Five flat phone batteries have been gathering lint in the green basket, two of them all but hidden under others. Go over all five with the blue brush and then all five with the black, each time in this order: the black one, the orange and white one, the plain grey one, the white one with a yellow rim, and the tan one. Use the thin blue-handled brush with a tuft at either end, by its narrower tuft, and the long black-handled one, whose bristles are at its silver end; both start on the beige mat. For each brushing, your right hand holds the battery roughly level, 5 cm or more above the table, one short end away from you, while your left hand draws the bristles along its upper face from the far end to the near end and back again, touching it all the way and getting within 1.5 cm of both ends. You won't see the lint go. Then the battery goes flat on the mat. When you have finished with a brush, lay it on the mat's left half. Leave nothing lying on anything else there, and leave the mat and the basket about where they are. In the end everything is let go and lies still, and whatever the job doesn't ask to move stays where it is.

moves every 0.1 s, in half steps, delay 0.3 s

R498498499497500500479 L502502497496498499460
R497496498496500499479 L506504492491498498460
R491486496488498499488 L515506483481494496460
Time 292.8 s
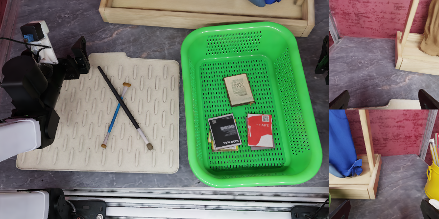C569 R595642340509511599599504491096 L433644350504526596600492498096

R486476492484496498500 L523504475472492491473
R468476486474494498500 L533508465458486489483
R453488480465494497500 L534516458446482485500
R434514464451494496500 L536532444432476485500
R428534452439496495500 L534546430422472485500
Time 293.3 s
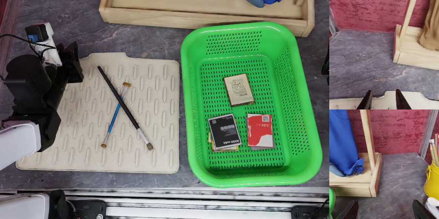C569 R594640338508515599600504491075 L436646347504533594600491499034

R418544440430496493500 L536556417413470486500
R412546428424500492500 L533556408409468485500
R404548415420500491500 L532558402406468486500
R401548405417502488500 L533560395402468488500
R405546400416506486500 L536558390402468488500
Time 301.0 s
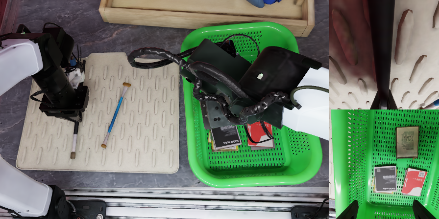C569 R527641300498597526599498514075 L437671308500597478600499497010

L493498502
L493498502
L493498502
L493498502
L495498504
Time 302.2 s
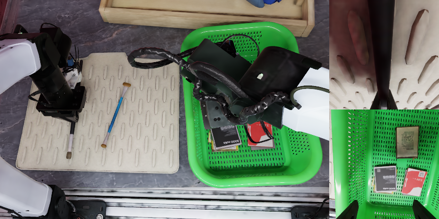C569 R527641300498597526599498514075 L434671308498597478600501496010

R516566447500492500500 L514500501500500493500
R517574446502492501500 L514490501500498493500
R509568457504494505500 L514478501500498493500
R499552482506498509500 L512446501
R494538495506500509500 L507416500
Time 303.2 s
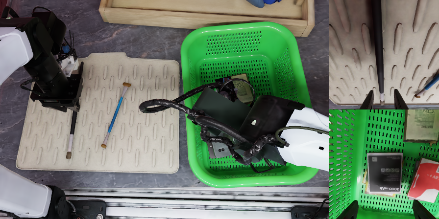C569 R529658291497597525598498521075 L436661312499598483600500495029

R510506493 L608514522489524505500
R509504494 L603522526489522505500
R505498496 L588522525492518504500
R502494501 L554514515495510504500
R502496501 L533508509496506505500
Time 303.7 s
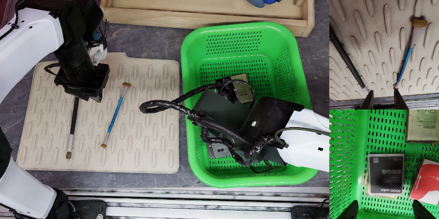C569 R529659291496597525598499520075 L454657316496598482598500478029

L510506500495500506500
L501504498495498506500
L495506494494498505500
L492506494494498505500
L492506494494500505500
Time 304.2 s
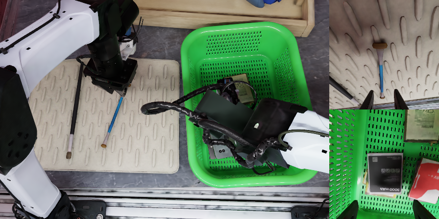C569 R529659291496597526598499520075 L465658320495598482595499470029

L492504494494500505500
L494504495496500505500
L495502496
L496500499
hold
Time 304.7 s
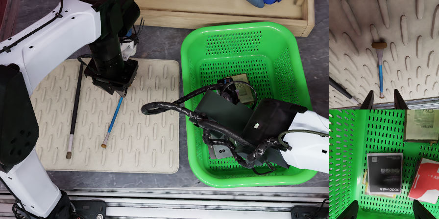C569 R529659291496597526598499520075 L465659320494598480596500470029

R498510499500500500506 L496510499
R495522496500500500506 L494522501
R494542495 L493544502
R491558496 L492564504
R491560498 L494566505
R489554502 L496558509
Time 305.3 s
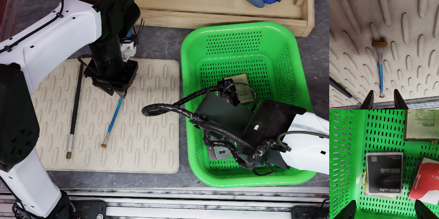C569 R530660290496597526598499520080 L465660319494598479596500471029

R488538506 L498542513
R488528506 L498534513506500499500
R492522504 L497526510
R496520502 L495524506
R497516500 L495518504
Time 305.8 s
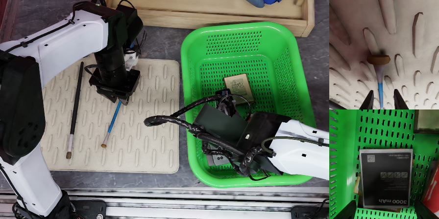C569 R529669289496597525598498520080 L464669318493597477596500471029

R500514500 L493514502
R500512500 L493512502
R501512498 L493512500
R501512498 L493512500
R501510498 L494510501
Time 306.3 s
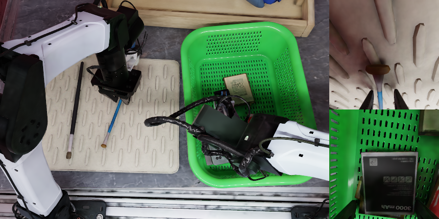C569 R528670290494596527598500520080 L465671319493597479596500471029

R500506500 L495506504
L495506504
L498506503
R500496500 L498506503
R500488500 L498504503
R504488501 L496504505
R509488502 L498504503
R509488502 L498504503
R509488502 L498504503
R507488500 L496504502
R506488499 L498504503
R506488499 L498504503
R506488499 L498504503
R504488501 L498504503
R502488501 L498504503
R499490504 L496504502
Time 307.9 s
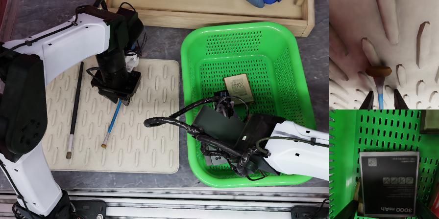C569 R529671290496596526598499520080 L465672319493597479596500471029

R495492506 L498504503
R494494505 L498504503
R492496504 L498504503
R493496502 L498504503
R494498501 L498504503
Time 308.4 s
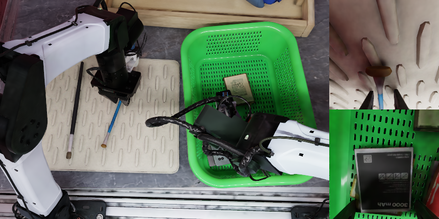C569 R530670289497597525598497520080 L465672319493597479596500471029

R497500500 L498504503
R497500500 L498504503
L498504503
R497500500500500500470 L498504503503502500470
R497500500500500500470 L498504503503502500470
R497500500500500500484 L496506502500502500488
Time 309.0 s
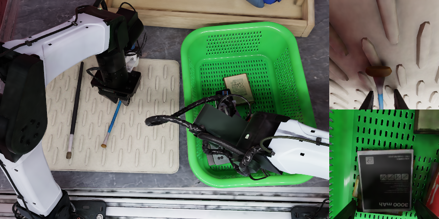C569 R530670290497597526598498520080 L465672319493597479596500471029

R498502499500500500490 L497498500500502500495
R498502499500500500490 L497498500500500500495
R498502499500500500490 L497500500500500500495
hold
hold
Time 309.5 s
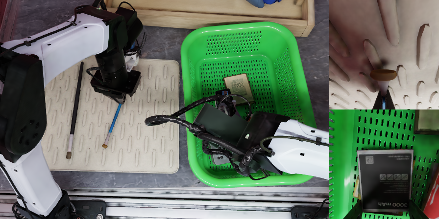C569 R529670290496597526598498520062 L464672319494598479596500470005

R500488500 L497486500
R500474500 L497474500
R500434500 L497436500
R504398498 L497398500
R508362496 L503368510506494495495
R514348491 L507352510511490488495
R510360490494502491490 L509376514517478477495
R504380488491502486490 L511406518520466470495
R475430494490504483490 L519444529526456457495
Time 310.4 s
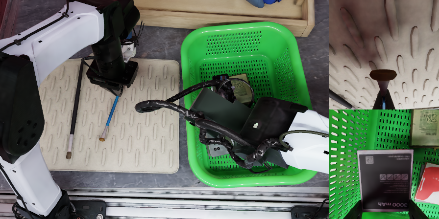C569 R525652292491595529598503520062 L464662323494598481596500472005

R449474502487506481490 L530464544534452448495
R418532510488506479490 L535468558541450441495
R397560519490508483490 L539460576549450437495
R397566521495508489490 L537442584555452431495
R403560523498508493490 L535428588558454428495
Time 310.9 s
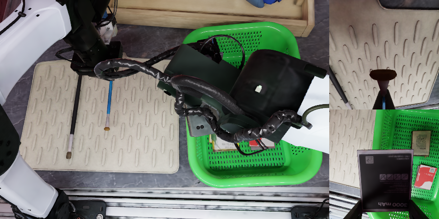C569 R515629295490595529598504519062 L462653328513599496599487494005

R434540519501508496490 L530408584560460425495
R454526516502508497490 L525394581564464423495
R482516507502506497490 L519376569567472423495
R496512502502504494490 L513362557571478423495
R503512500502502494490 L508346536576488424495
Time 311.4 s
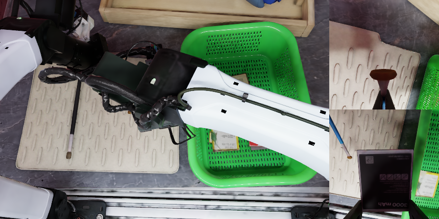C569 R495640299495597525599500516062 L461652337540587529587454518005

R504512501500502493490 L505336516579494426495
R504512498500502493490 L520344497572508436495
R503512500500502493490 L536352484567518445495
R506512499500500493490 L569378477554530460495
R506510499 L593402469543538472495
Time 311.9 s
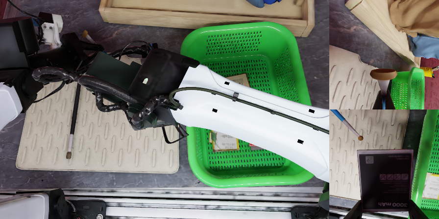C569 R493640300495596526599501515062 L457641341558552562557419514005

R506504499 L587420472535536483495
R503502500 L576432474528532489495
L547444483523520492495
L535452486518516493495
L528456486515514493495
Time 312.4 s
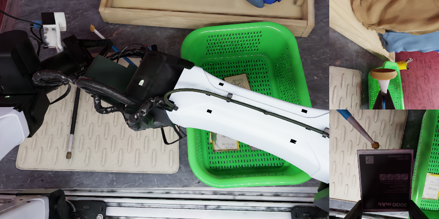C569 R493641300498597526599498514062 L467631337572528563541409493005

L525458486514514495495
L525460486514514495495
L525460486514514495495
L522462487514514495495
L515468489511510495495
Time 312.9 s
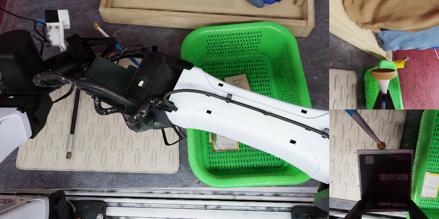C569 R494642300499597526599497515062 L469630337574525562540409489005

L504476498507504498495
L499486504
L498492506
L497494508
L497494508
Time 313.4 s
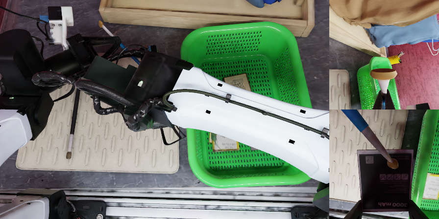C569 R493642300498596526599498515062 L472626335579520558536408483005

L497494508
L496498505
L496500505
L498504503
L498504503
